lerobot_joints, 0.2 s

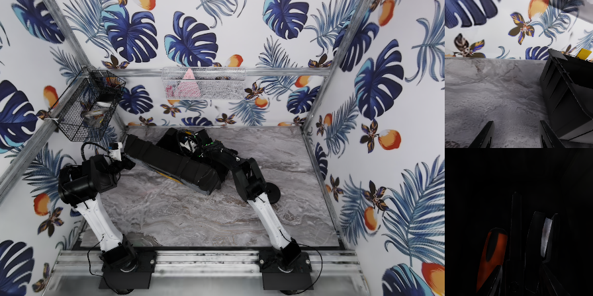R joints 35 148 126 -26 -20 -20, 495 116 51, 30 64 -71, 90 -45 -2, 42. L joints 27 126 56 52 52 -1, 488 406 82, 88 -44 -19, -38 -88 27, 50. Camera -125 -60 894, 63 0 -78, 0 -100 0
{"right_j1.pos": 35.3, "right_j2.pos": 148.0, "right_j3.pos": 125.5, "right_j4.pos": -26.1, "right_j5.pos": -20.2, "right_j6.pos": -20.3, "right_grip.pos": 45, "left_j1.pos": 27.3, "left_j2.pos": 125.6, "left_j3.pos": 55.8, "left_j4.pos": 51.5, "left_j5.pos": 52.4, "left_j6.pos": -1.3, "left_grip.pos": 54}

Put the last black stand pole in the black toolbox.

{"right_j1.pos": 33.9, "right_j2.pos": 137.6, "right_j3.pos": 120.4, "right_j4.pos": -33.7, "right_j5.pos": -19.3, "right_j6.pos": -18.6, "right_grip.pos": 48, "left_j1.pos": 27.3, "left_j2.pos": 125.6, "left_j3.pos": 55.8, "left_j4.pos": 51.5, "left_j5.pos": 52.4, "left_j6.pos": -1.3, "left_grip.pos": 54}
